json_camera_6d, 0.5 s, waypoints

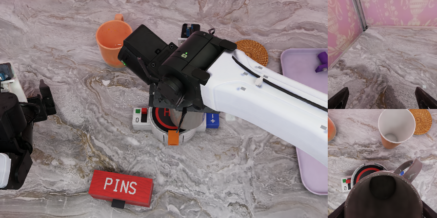R 47 -31 644, 14 0 99, 99 10 -14, 82. L -326 -45 750, -27 -64 72, 96 -20 19, 94. Camera 723, -2 -45 -89
{"right": {"position": [0.047, -0.031, 0.644], "rotation": [0.095, -0.995, -0.013, 0.986, 0.096, -0.136], "gripper": 0.082}, "left": {"position": [-0.326, -0.045, 0.750], "rotation": [-0.024, -0.744, -0.668, 0.962, -0.198, 0.186], "gripper": 0.094}}

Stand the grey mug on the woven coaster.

{"right": {"position": [0.121, -0.047, 0.622], "rotation": [0.103, -0.993, -0.052, 0.988, 0.108, -0.106], "gripper": 0.041}, "left": {"position": [-0.326, -0.045, 0.750], "rotation": [-0.024, -0.743, -0.668, 0.962, -0.198, 0.186], "gripper": 0.094}}
